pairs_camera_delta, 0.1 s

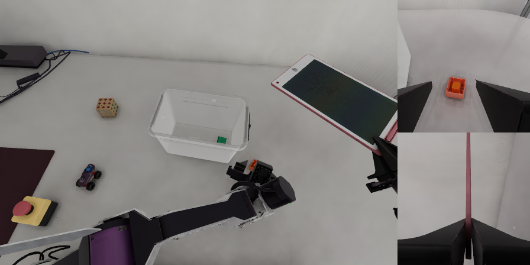R 386 20 406, -22 -84 50, -1 52 86, 6. L 188 112 606, 34 -34 88, 91 36 -21, 64. Camera 635, 0 -51 -86

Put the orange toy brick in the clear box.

R: position x=+0 y=+0 z=+0 rotation rx=+0.0 ry=+0.1 rz=+0.0 grip=-6 | L: position x=+8 y=+0 z=+21 rotation rx=-2.6 ry=-2.6 rz=-2.1
